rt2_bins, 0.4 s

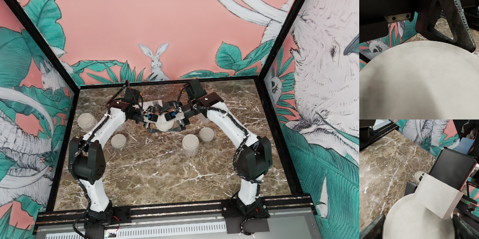R 331 22 258, -9 86 -50, 85 33 41, 82. L 361 25 200, -13 -92 -38, -86 30 -41, 84. Camera -82 -28 992, 49 -1 -87, -6 -100 -2

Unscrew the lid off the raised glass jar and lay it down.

0 128 128 128 127 127 128 71 128 128 128 127 129 127 71
